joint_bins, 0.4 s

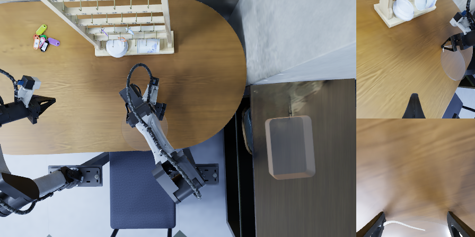R joints 34 101 58 -40 9 50, 277 -70 14, 18 -5 -98, -28 -96 0, 83. L joints 29 93 70 -72 47 62, 290 251 151, 30 -67 -68, -58 -69 43, 0. Camera 241 -169 1104, -2 -1 -100, -1 -100 1

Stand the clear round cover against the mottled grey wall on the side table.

150 110 121 115 128 148 230 128 128 128 128 128 128 0
